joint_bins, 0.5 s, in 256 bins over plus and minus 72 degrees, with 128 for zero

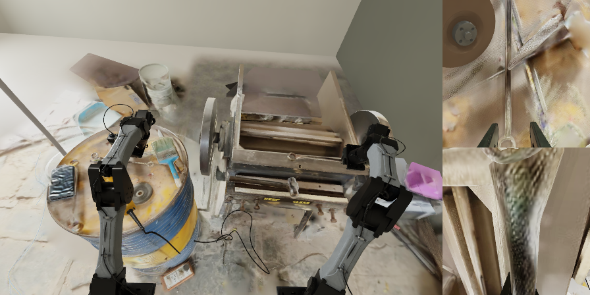R joints -28 131 122 -58 -9 70, 488 -539 116, 42 -4 -91, -90 9 -42, 11. L joints 0 142 136 -72 -28 -86, 525 389 89, 18 47 -86, 98 -6 17, 32. Camera -60 4 838, 64 -1 -77, 2 -100 3

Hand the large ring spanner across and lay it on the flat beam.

128 128 128 129 129 128 0 128 129 130 127 127 128 88
